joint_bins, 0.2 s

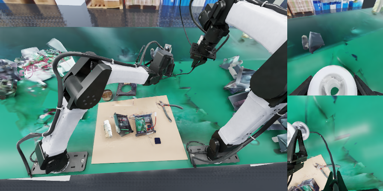R joints 5 101 99 -79 -1 24, 355 -272 193, 16 4 -99, -31 -95 -9, 5. L joints -52 135 100 11 -23 -10, 453 -163 121, 83 -42 -36, -45 -89 1, 65. Camera -83 -2 552, 59 -5 -80, -5 -100 2

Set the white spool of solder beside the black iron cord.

128 128 128 128 128 128 0 132 148 149 129 129 129 68
